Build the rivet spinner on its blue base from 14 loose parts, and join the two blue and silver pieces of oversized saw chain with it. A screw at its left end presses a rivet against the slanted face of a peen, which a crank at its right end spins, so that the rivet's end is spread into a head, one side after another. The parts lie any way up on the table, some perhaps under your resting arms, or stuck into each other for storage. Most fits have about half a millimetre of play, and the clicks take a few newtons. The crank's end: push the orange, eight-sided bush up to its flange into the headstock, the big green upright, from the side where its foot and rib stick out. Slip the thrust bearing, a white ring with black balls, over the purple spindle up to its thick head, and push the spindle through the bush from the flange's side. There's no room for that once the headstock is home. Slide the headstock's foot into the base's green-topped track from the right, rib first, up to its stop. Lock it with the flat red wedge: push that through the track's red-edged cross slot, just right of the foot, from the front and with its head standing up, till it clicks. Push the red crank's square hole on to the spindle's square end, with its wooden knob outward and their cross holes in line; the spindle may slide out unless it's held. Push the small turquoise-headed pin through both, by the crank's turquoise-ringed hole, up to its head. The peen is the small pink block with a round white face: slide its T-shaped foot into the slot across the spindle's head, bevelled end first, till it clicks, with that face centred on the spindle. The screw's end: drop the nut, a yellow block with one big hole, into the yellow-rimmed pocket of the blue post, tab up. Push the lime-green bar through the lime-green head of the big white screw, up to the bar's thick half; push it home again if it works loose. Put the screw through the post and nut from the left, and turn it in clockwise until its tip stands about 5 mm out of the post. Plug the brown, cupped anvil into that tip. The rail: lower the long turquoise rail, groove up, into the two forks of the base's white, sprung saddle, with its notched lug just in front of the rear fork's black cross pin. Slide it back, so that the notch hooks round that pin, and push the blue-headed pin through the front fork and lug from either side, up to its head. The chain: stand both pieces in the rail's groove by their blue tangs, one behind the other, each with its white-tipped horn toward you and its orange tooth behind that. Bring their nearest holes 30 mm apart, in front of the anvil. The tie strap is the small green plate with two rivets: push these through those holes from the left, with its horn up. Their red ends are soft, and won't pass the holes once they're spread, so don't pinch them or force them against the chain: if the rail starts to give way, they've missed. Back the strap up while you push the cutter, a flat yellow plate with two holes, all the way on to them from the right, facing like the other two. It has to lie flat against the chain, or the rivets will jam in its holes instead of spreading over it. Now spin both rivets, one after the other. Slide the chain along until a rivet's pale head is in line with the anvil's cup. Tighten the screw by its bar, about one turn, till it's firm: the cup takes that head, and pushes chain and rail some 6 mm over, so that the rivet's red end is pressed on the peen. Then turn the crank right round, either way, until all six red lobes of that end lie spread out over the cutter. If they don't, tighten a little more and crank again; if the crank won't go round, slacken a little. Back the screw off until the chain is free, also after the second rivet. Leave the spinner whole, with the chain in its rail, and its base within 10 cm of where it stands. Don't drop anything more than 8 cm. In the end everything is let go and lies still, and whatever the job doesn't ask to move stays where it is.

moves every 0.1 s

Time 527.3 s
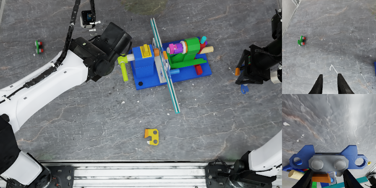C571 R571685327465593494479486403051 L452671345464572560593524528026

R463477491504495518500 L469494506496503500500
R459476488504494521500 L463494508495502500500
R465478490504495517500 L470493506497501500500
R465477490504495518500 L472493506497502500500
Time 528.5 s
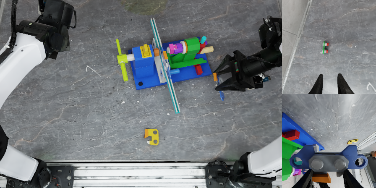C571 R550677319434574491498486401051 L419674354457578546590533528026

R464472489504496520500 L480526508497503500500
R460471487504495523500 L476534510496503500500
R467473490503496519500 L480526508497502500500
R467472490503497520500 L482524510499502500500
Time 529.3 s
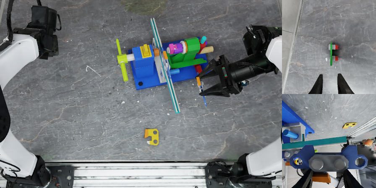C571 R535671314418555485511489401051 L405691358455581537589539524026

R459465487504496526500 L501502505503503499500
R463468487503497523500 L503498505503502499500
R462468489504496525500 L503499502502502499500
R465469492505497526500 L503500501
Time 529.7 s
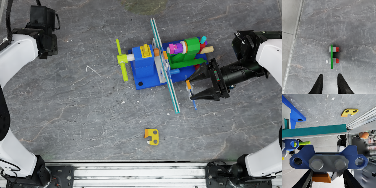C571 R526667309412542480518492402051 L405692359455580539589538524026

R468472493505497525500 L502500501
R475482495503499520500 L502499500
R482491500502501516500 L501497501
R486497501501502513500 L501497500
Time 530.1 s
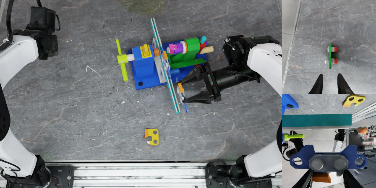C571 R521667307408533478522497402051 L405692359456581540590538523026

R488495503501502511500 L500497500
R490495504500502510500 L500497500
R491494504500502509500 L500496500
R491496503498502509500 L500496500
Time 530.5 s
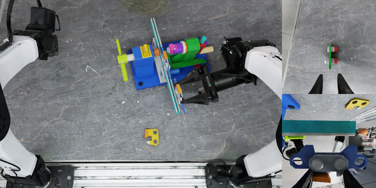C571 R520669307407532479522500402051 L405692359456581540590538523026

R491497502498502508500 L500496500
R491497502498502508500 L500497500
R492496502498502508500
R492493502498502508500
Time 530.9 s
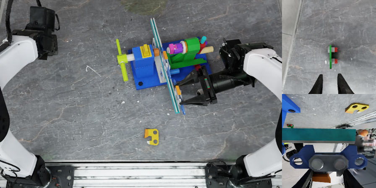C571 R520672307407532480522501402051 L405692359456580540590537523026

R492491502497501508500
R492489501497501508500
R492488501497501508500
R492487501498502508500
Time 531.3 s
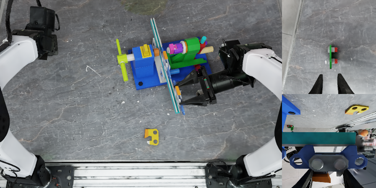C571 R520673307407531479522500402051 L405692359456580540590537523026

R492486501498502508500
R493487501498501508500
R494488501499501507500
R495489501499501507500
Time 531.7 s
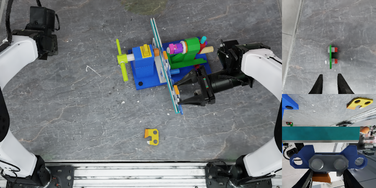C571 R518670307406527480521500402051 L405692359456580540590537523026

R498494502500501504500
R500497502
hold
hold
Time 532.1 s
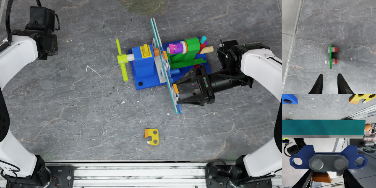C571 R518669307405523480520500402051 L405692359456580540590537523026

hold
hold
hold
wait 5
R502504501
